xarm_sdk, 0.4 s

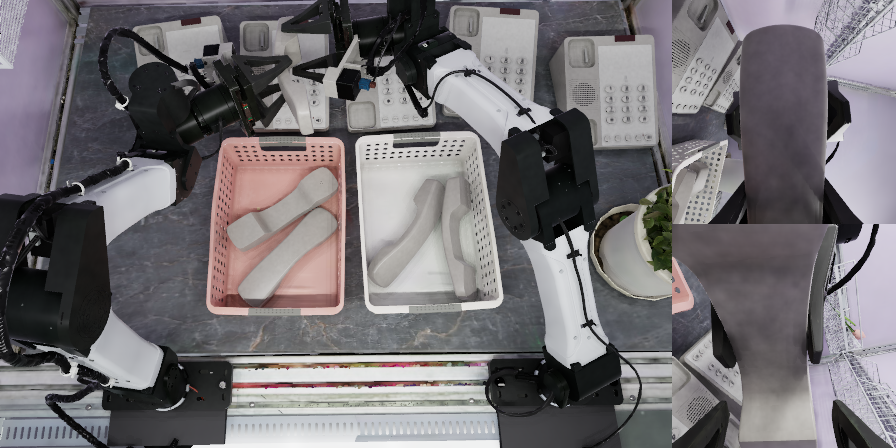R 478 95 203, -9 99 -9, 29 11 95, 73. L 429 106 211, 51 -86 -4, 20 7 98, 44. Camera 16 28 796, 30 1 -95, -1 -100 -1
right.set_servo_cartesian([478.2, 94.9, 202.9, 95.4, -17.4, -176.5])
right.set_gripper_position(662)
left.set_servo_cartesian([428.7, 105.5, 211.0, 92.1, 12.1, 30.8])
left.set_gripper_position(398)

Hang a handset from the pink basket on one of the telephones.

right.set_servo_cartesian([461.9, 26.2, 222.3, 121.7, -41.8, -208.0])
right.set_gripper_position(664)
left.set_servo_cartesian([458.7, 125.6, 181.4, 101.0, 6.0, 38.9])
left.set_gripper_position(0)
